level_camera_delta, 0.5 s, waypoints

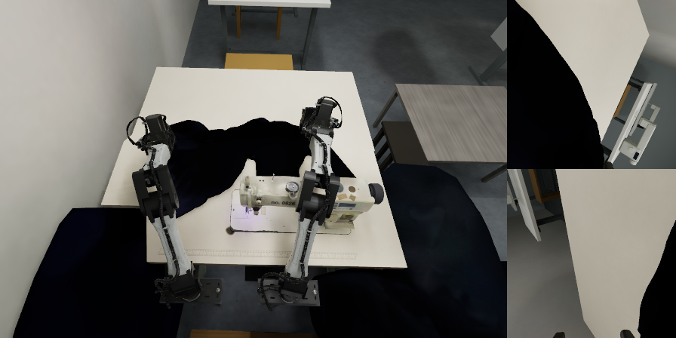R 223 752 726, -13 50 86, -9 86 -51, 33. L -375 830 712, -23 52 82, -37 -83 43, 8. Camera 953, 1 85 52, 100 -2 0

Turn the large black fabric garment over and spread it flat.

R477432473508501499501 L499527503492500502492
